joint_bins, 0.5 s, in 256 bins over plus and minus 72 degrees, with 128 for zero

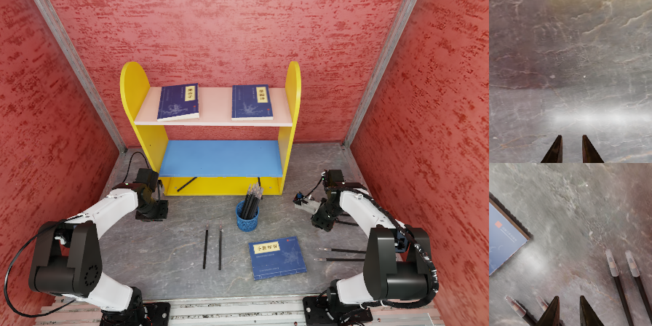R joints -2 83 52 -52 -8 -58, 260 -293 82, 13 13 -98, 83 -55 4, 19. L joints -5 89 56 -43 -1 -4, 309 283 74, 23 0 -97, 0 -100 0, 19. Camera -125 -22 855, 66 -2 -75, -3 -100 0

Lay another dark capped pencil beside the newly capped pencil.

109 152 147 123 126 91 52 128 128 128 128 128 128 53
